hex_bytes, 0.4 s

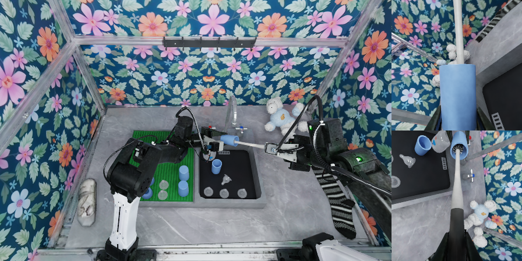R 297 581 395, -23 74 64, 14 -62 77, 19. L 124 689 522, 97 16 18, -1 77 -64, 38. Camera 856, 1 77 63, 100 -1 0

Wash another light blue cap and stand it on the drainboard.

77880E6657DE7A6860FFF8027FE7FF800800800B60
